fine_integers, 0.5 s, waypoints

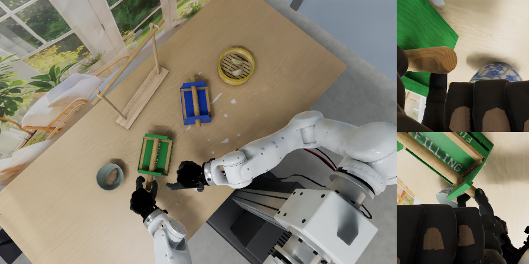R 330 133 161, -8 15 -99, -80 -60 -2, 88, tips -46 -104 178, -38 -222 183, 3 -140 115, 13 -136 104, 23 -130 90. L 432 251 86, 28 -73 -62, 86 48 -17, 28, tips -28 132 183, -26 182 185, -9 137 114, 2 136 103, 13 133 91. Camera 287 129 1130, 12 -16 -98, -75 -66 1
32970,13344,16121,-27218,13550,2127,8810,-4604,-10353,17842,-3817,-22234,18344,342,-13954,11455,1270,-13629,10367,2268,-13023,9049,43176,25103,8572,11032,20826,-7433,2804,-2809,13223,18280,-2646,18160,18495,-867,13682,11374,199,13570,10314,1287,13263,9063

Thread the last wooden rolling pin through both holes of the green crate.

32964,13348,16125,-27203,13552,2144,9000,-4574,-10357,17847,-3781,-22208,18356,342,-13954,11453,1276,-13630,10375,2262,-13023,9041,41008,28142,8549,11026,20818,-7450,3061,-2733,13275,18264,-2590,18094,18476,-865,13682,11377,198,13570,10312,1286,13263,9061
